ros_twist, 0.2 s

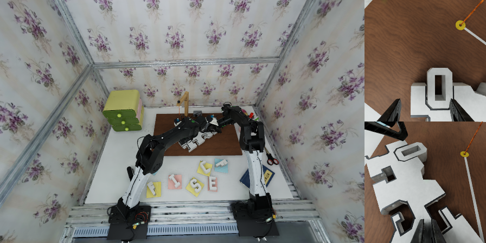R 473 -128 54, -6 82 -57, 100 8 1, 8. L 400 33 85, 43 27 -86, 59 -81 4, 61. Camera -124 35 866, 64 0 -77, -2 -100 -2

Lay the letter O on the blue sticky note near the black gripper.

right_twist: {linear: {x: 0.000, y: 0.000, z: 0.000}, angular: {x: 0.00, y: 0.00, z: 0.00}}
right_gripper: {position: 0.008}
left_twist: {linear: {x: 0.024, y: -0.010, z: 0.000}, angular: {x: 0.00, y: -0.02, z: -0.01}}
left_gripper: {position: 0.062}
